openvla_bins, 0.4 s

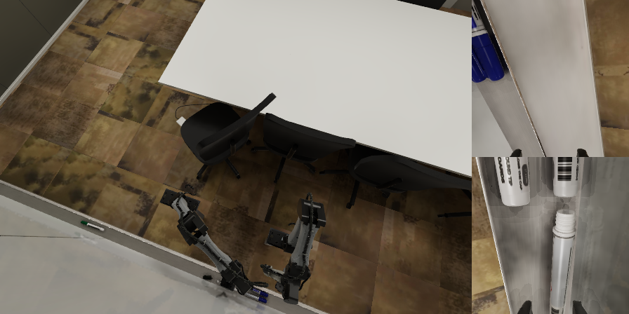R -40 613 1127, -17 68 72, -31 65 -69, 29. L 216 618 1100, -13 67 73, 53 -58 62, 37. Camera 1305, 0 -35 -94

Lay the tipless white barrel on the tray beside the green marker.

128 133 138 127 130 127 77 128 128 128 128 128 128 103
